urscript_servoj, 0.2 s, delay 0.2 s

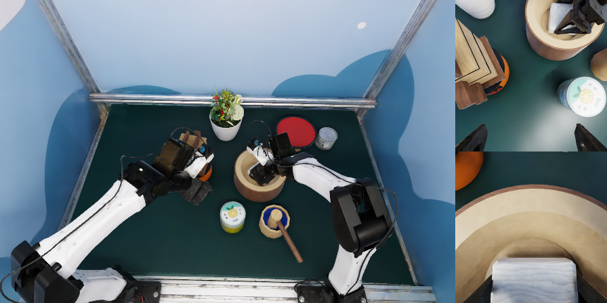R joints 22 108 70 -21 -13 -20, 411 -102 64, 39 39 -84, 70 -71 0, 74. L joints -33 78 70 -48 5 6, 283 101 200, 42 -35 -84, -65 -76 0, 86. Camera -80 7 901, 56 1 -83, 3 -100 1
servoj([0.3776, 1.8837, 1.2181, -0.3699, -0.2222, -0.3524]) # right
rq_move(55) # right
servoj([-0.5807, 1.3560, 1.2138, -0.8408, 0.0840, 0.0970]) # left
rq_move(23) # left

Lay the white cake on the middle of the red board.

servoj([0.3743, 1.8053, 1.3489, -0.5398, -0.2292, -0.3594]) # right
rq_move(168) # right
rq_move(22) # left
